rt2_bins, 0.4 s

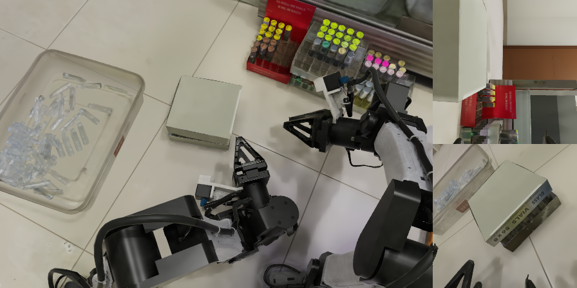R 319 -175 150, 42 82 -39, 57 -57 -59, 28. L 276 -64 126, 98 21 -2, 2 0 100, 55. Camera -19 0 845, 39 -2 -92, -4 -100 0

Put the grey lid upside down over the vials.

1 128 128 128 128 128 128 176 128 128 128 128 128 128 103
